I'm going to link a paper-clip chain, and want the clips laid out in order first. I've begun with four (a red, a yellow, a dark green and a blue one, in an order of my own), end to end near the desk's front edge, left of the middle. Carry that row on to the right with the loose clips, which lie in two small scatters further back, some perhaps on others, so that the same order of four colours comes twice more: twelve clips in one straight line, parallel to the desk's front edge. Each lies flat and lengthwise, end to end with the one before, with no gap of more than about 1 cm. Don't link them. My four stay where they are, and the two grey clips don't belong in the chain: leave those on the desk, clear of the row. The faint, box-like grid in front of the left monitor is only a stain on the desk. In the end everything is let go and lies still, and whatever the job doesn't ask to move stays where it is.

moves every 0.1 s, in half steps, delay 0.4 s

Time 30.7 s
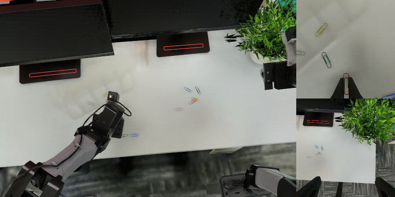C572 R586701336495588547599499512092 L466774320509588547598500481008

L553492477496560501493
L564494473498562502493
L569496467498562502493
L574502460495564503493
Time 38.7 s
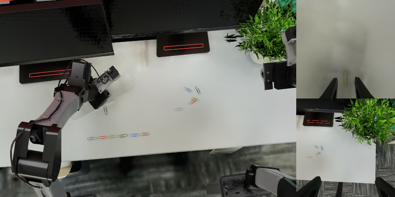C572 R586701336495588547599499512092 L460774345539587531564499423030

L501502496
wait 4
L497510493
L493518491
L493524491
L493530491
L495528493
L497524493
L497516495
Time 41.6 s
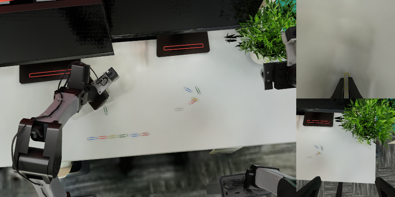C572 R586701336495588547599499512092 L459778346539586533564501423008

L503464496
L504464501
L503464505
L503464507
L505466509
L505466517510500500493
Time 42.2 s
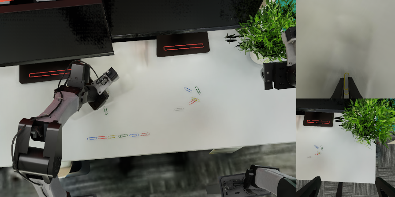C572 R586701336495588547599499512092 L458778344538587530564498424008

L506468525514500498493
L505470531514500498493
L501478527513500498493
L502488521510500500493
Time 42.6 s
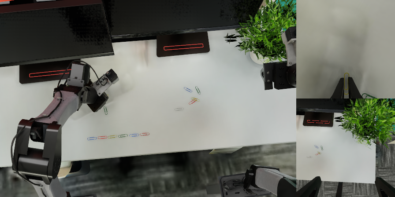C572 R586701336495588547599499512092 L458778341538589525564494424008

L502496513506500499493
L502498511
L499500508
L501500504
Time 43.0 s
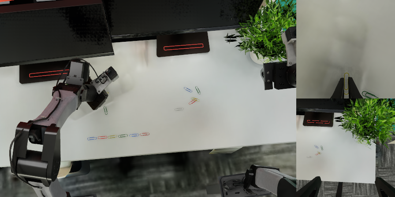C572 R586701336495588547599499512092 L458774343538588528564496424008

hold
hold
L498504498
L498504498
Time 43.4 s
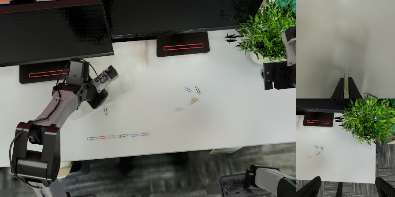C572 R586701336495588547599499512092 L458774345538587530564498424008

L499504496
L501504496
L501504496
L499504496
L499504496
L520494481498504500493
L538486466500510500493
L558484449500514500493
L572486437498516500493
L574490436496516501493
L548498456496508501493
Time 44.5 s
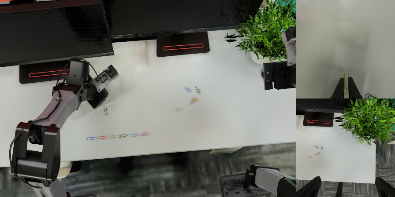C572 R586701336495588547599499512092 L459773345539587530564499423008

L544502455496510501493
L547504449496514501493
L561504440496520501493
L554500448496518501493
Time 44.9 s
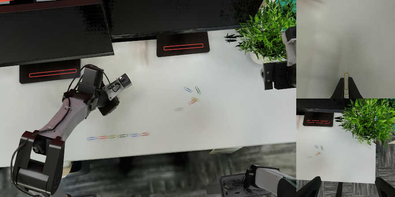C572 R586701336495588547599499512092 L471770337542587527555500417008

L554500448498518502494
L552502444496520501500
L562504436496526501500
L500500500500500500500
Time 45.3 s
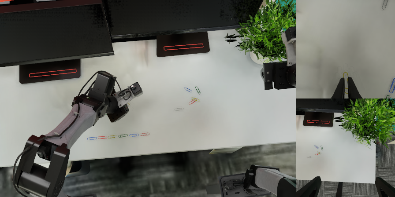C572 R586701336495588547599499512092 L480769330544587523547500412003

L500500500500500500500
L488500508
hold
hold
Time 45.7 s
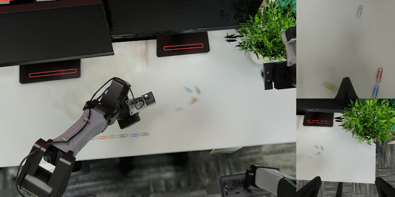C572 R586701336495588547599499512092 L489769323547587518536500407000

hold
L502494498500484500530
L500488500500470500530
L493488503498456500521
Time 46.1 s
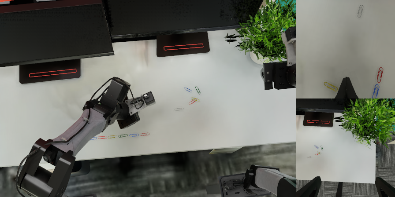C572 R586701336495588547599499512092 L488769324546587519538500407000

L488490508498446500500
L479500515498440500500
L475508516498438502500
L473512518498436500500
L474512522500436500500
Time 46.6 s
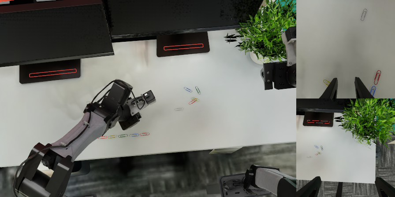C572 R586701336495588547599499512092 L488767324544587524548500412030

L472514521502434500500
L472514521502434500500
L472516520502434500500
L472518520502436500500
